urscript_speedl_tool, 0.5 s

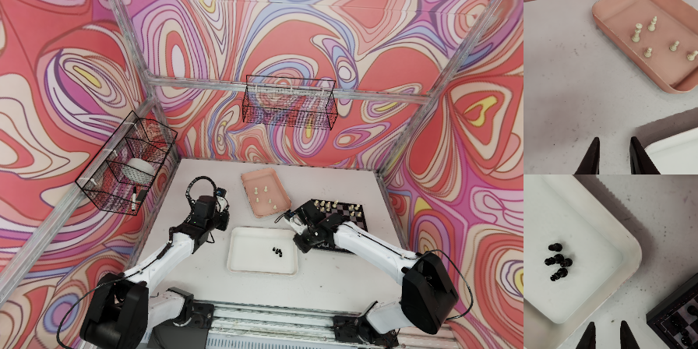R 167 783 339, -20 95 23, 76 0 65, 19. L -133 748 440, 24 66 71, 95 0 -32, 22. Camera 882, 2 76 65, 100 -3 0

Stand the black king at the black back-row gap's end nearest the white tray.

speedl(in_tool([0.036, -0.069, 0.027, 0.10, -0.01, -0.28]), a=5) # right
rq_move(202) # right
speedl(in_tool([0.000, 0.000, 0.000, 0.00, 0.00, 0.00]), a=5) # left
rq_move(191) # left
